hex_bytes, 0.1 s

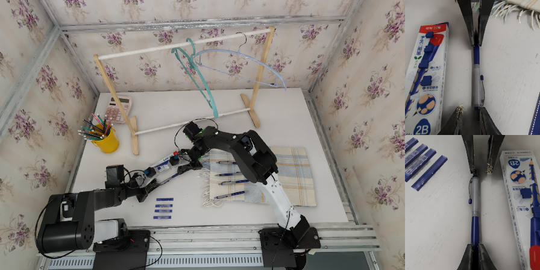R -116 909 400, -61 69 -39, -55 0 84, 8. L -216 903 346, 66 61 44, 53 3 -84, 21. Camera 923, -2 84 54, 100 2 0

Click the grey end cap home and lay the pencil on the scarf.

800800800800800800FFF80580E7AD7FC7FB7F4C2F
